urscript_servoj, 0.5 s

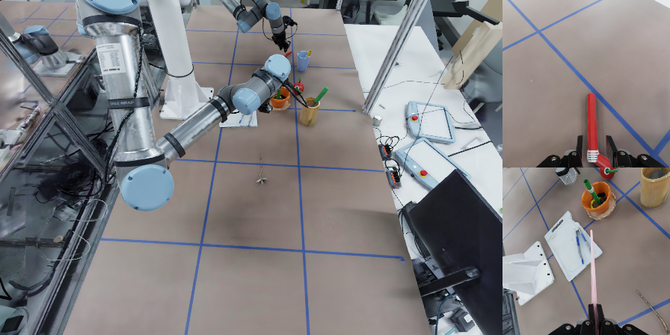R joints 57 -82 119 -85 153 -2, 379 -317 280, -24 41 -88, 76 -48 -44, 7. L joints -43 -102 -98 -101 -94 255, 535 476 66, 28 32 -91, 76 -65 0, 35. Camera 410 -1123 1006, -3 57 -82, 100 5 0
servoj([0.9922, -1.4299, 2.0856, -1.4890, 2.6677, -0.0409]) # right
rq_move(236) # right
servoj([-0.7423, -1.7811, -1.7118, -1.7611, -1.6487, 4.4441]) # left
rq_move(153) # left

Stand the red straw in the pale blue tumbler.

rq_move(255) # right
servoj([-0.7172, -1.7971, -1.6233, -1.8344, -1.6362, 4.4221]) # left
